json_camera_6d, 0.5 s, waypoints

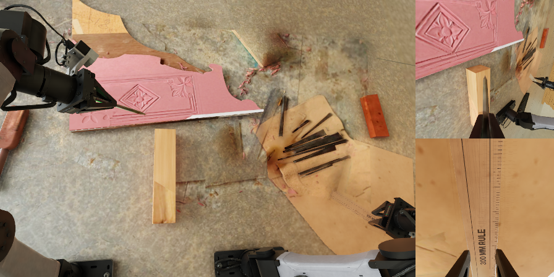R 502 241 702, -16 29 95, -55 77 -32, 30. L -226 -82 540, 57 16 81, 82 -20 -54, 7. Camera 712, 14 -28 -95
{"right": {"position": [0.502, 0.241, 0.702], "rotation": [0.820, 0.572, -0.039, -0.552, 0.769, -0.324], "gripper": 0.030}, "left": {"position": [-0.226, -0.082, 0.540], "rotation": [-0.072, -0.968, 0.241, 0.820, -0.195, -0.539], "gripper": 0.007}}

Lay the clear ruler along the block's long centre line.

{"right": {"position": [0.447, 0.197, 0.664], "rotation": [0.920, 0.389, 0.038, -0.356, 0.875, -0.329], "gripper": 0.015}, "left": {"position": [-0.226, -0.082, 0.540], "rotation": [-0.072, -0.968, 0.241, 0.820, -0.195, -0.539], "gripper": 0.000}}
